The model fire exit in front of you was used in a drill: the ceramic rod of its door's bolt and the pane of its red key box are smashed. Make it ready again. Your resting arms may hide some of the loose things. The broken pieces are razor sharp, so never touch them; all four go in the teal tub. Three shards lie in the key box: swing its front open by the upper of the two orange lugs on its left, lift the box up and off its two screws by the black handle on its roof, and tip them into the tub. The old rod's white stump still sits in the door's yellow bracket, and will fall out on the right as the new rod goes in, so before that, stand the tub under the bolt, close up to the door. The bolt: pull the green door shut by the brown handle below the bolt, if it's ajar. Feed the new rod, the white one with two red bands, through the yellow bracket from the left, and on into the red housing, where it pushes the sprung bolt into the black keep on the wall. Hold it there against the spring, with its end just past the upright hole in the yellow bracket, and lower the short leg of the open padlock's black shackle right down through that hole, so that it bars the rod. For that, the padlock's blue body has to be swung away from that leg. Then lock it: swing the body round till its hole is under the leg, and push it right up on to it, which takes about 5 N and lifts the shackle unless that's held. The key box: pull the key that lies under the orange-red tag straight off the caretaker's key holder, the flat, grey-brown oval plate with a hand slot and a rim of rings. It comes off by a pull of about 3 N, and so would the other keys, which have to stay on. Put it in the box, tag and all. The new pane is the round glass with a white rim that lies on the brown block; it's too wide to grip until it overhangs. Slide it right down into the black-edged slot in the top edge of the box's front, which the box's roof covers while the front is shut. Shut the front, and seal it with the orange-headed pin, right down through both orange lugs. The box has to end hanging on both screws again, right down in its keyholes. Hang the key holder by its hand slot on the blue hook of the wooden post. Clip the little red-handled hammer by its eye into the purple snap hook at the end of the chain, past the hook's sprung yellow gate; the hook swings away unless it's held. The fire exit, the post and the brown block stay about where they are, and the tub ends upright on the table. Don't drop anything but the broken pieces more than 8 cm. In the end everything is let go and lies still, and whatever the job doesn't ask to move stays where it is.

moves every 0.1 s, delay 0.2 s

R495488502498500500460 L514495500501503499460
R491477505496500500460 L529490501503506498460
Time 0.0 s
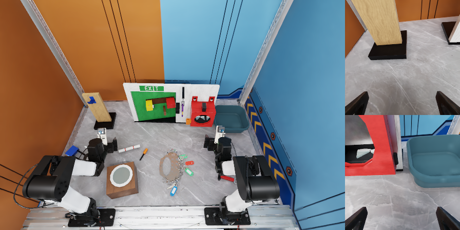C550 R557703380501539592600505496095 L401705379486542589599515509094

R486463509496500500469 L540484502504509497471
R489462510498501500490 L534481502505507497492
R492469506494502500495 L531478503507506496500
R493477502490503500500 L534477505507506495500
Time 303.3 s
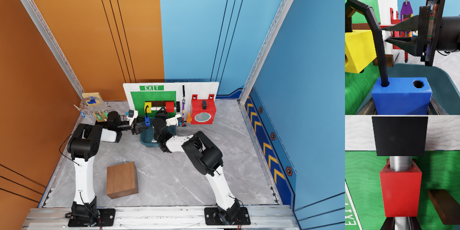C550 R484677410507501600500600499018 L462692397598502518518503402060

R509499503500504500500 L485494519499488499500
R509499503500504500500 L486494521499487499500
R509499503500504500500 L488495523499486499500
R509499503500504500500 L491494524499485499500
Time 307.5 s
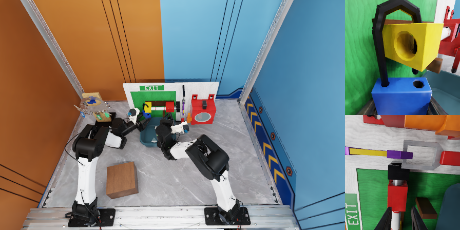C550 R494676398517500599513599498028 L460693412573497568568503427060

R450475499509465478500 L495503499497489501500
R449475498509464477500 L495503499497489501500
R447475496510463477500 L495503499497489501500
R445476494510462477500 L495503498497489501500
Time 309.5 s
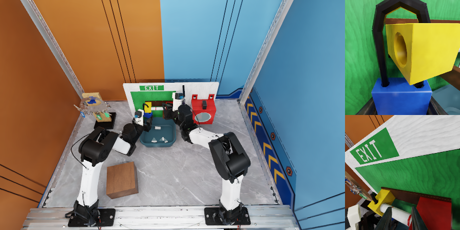C550 R486665409442512581578535551028 L460693414540498592592502460060

R453491476507462479500 L500501494497500502500
R454497476506462480500 L500501494497500502500
R452504477505462480500 L499501495
R451512480503463480500 L500501497
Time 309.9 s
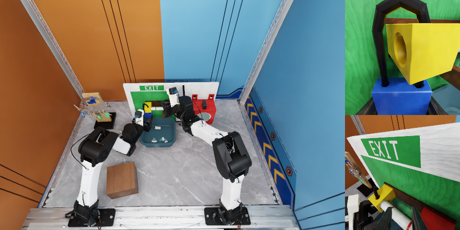C550 R483660410433523570573510567028 L460693413539500592592502461060

R449519480500467486500 L501500498
R450522479497472492500 L502501499
R451519477496475498500 L501501499
R452512478497477502500
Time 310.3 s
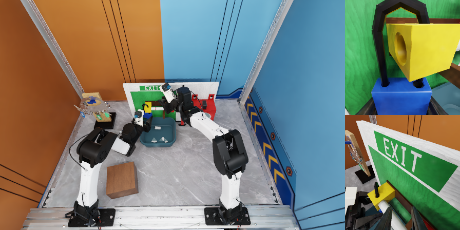C550 R480662412430533563566496575028 L459693413539501592592502461060

R451504479498478505500
R449500478498478506500
R447499479498479506500
R450498478498479506500
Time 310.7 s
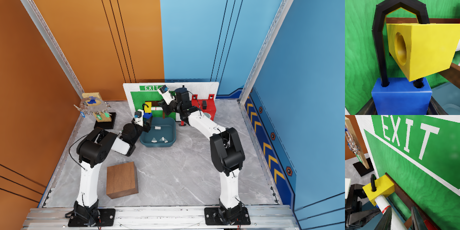C550 R479666413430537561564495576028 L459693413539501592592502461060

R453500477498480506500
R457500477498480506500
R458500477498480507500
R458500477498481507500
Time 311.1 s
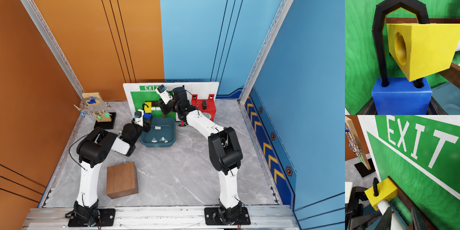C550 R477665413430537561564495577028 L459693413539501592592502461060

R458499477498481507500
R462498478498481506500
R471494481499484506500
R483491485500487506500
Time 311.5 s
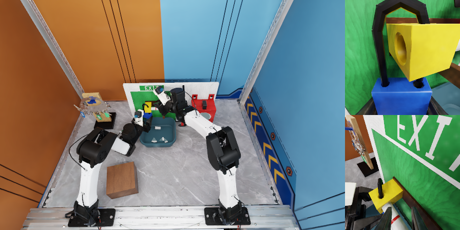C550 R471668411426537556559496581028 L459693413539501592592502461060

R490492488500490505500
R493494490500492504500
R495496492499494503500
R497498494499496502500
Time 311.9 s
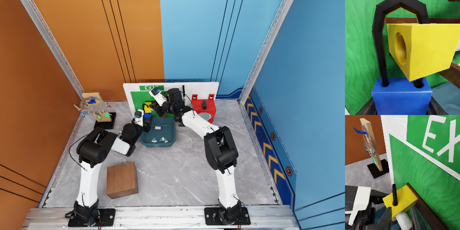C550 R467666409421534550553498585028 L459693413539501592592502461060

R499499496
hold
hold
hold
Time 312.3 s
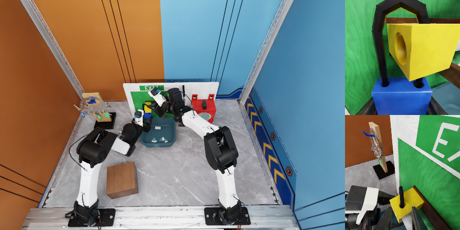C550 R466665407418533546549499587028 L459693413539501592592502461060

hold
R497503505499499500500
R494505509499497500500
R488507511499496500500
R486512510498496499500
R490515505497496498500
